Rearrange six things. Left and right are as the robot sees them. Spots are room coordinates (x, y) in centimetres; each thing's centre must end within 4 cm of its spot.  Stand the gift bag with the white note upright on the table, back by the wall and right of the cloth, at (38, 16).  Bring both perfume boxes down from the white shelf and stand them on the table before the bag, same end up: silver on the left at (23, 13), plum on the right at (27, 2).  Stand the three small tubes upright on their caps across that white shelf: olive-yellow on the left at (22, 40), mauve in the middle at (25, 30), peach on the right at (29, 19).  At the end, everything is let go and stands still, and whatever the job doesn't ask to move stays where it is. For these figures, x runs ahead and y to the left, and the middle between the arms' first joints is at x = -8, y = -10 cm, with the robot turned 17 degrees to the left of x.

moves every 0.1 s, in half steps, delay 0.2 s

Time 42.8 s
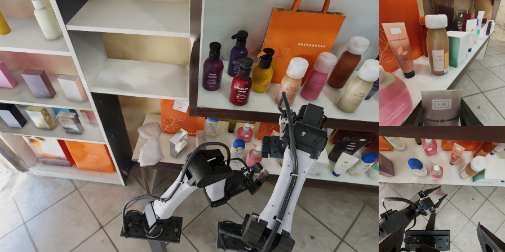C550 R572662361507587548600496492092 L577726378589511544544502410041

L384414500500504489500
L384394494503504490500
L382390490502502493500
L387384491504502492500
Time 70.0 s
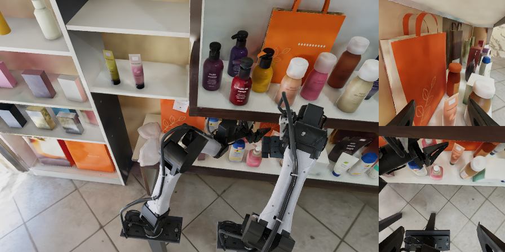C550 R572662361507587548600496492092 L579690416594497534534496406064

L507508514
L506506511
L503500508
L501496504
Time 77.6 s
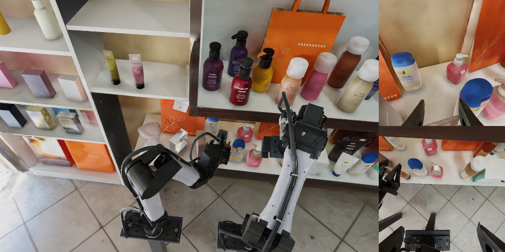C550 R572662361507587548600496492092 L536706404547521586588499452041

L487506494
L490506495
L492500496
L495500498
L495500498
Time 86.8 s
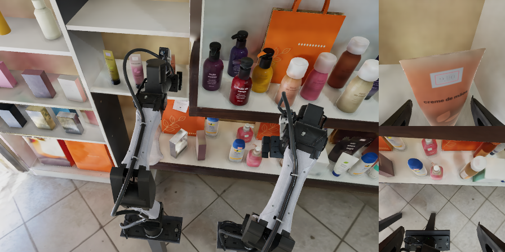C550 R572662361507587548600496492092 L480641434519526595598498481072

L497500473
L492496454
L489496444
L483498421498506501510
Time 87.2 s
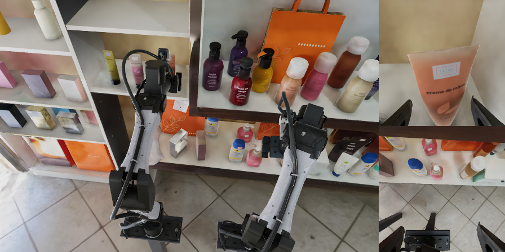C550 R572662361507587548600496492092 L479640432519526595598498481073

L479502404498508501510
L487504384498506501512
L500500373501506502507
L509502397501504502507
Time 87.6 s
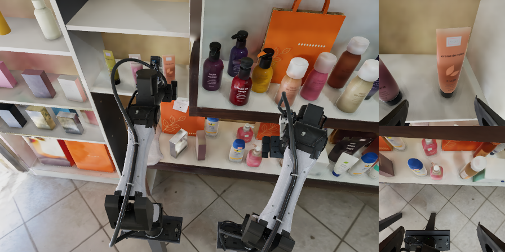C550 R572662361507587548600496492092 L475639417518526595598497482083

L510504426
L508514470
L507520495492500503500
L505522509491500503500
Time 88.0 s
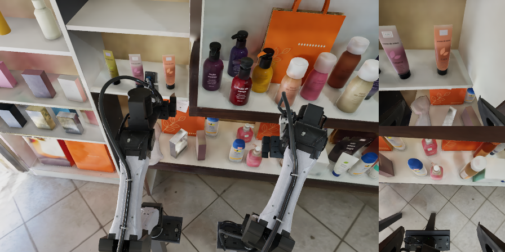C550 R572662361507587548600496492092 L474636398519522596598497481091

L505520509492500503500
L504516511494502502500
L506516511494502502500
L505514509494502502500
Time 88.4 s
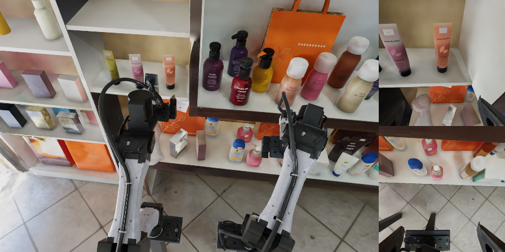C550 R572662361507587548600496492092 L474636397518523596598498482091

L505512507
L503506501
hold
hold
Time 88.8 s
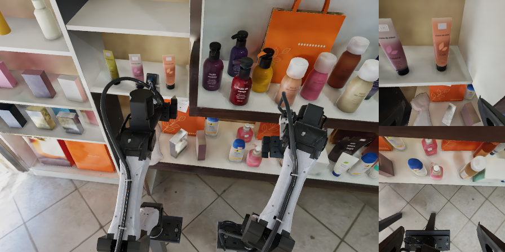C550 R572662361507587548600496492092 L475638398519525595598497481091

hold
hold
hold
hold
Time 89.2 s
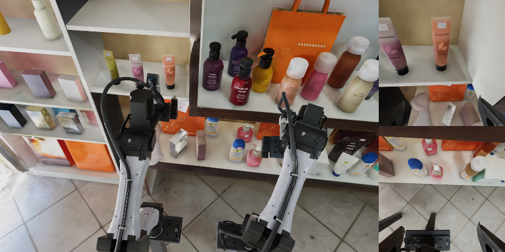C550 R572662361507587548600496492092 L475638398519525595598497481091

hold
hold
hold
hold
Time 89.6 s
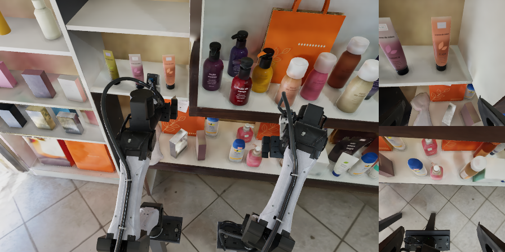C550 R572662361507587548600496492092 L475638398519525595598498481091

hold
hold
hold
hold
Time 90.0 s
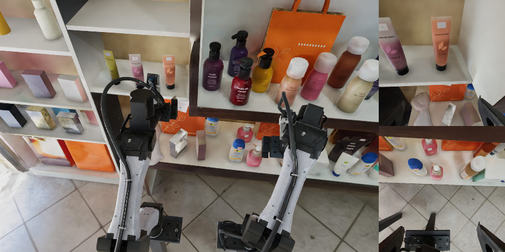C550 R572662361507587548600496492092 L475639398519525595598498481091

done
